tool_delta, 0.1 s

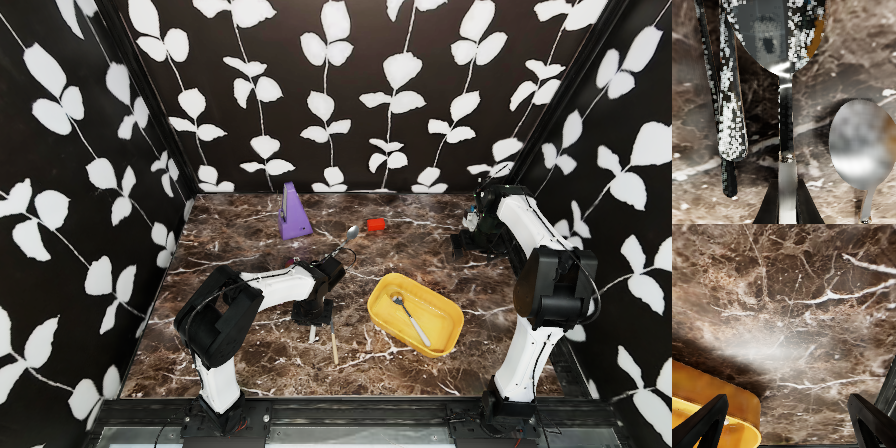R 388 753 495, 0 100 -1, 100 0 -2, 92. L -56 863 350, -1 100 0, 99 1 -11, 12. Camera 877, 1 77 63, 100 -1 0

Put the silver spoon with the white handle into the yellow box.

R500500500500500500500 L500517450499500495495
